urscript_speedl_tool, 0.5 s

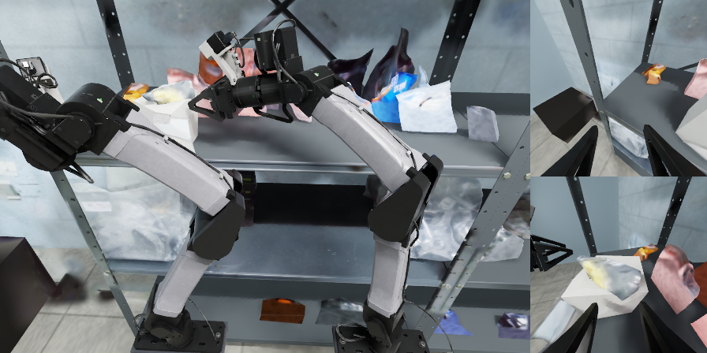R -133 240 608, -93 23 28, 29 1 96, 55. L -361 250 497, -47 26 84, 87 -1 49, 61. Camera 727, 0 58 81, 100 0 0

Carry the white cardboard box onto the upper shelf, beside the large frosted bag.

speedl(in_tool([-0.096, -0.010, 0.062, 0.22, -0.16, -0.05]), a=5) # right
rq_move(105) # right
speedl(in_tool([0.000, 0.000, 0.000, 0.00, 0.00, 0.00]), a=5) # left
rq_move(84) # left
